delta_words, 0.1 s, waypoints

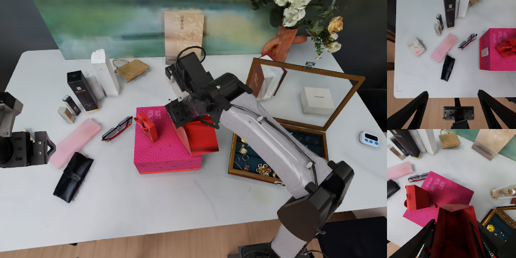R -18 513 375, -28 83 48, 84 -3 55, 65. L -362 459 215, -4 89 45, 99 -1 12, 92. Camera 758, 2 86 52, 100 -3 0

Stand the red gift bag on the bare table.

R left 7 up 34 near 33 tipaway 4 ccw 7 tipleft 5 close 5
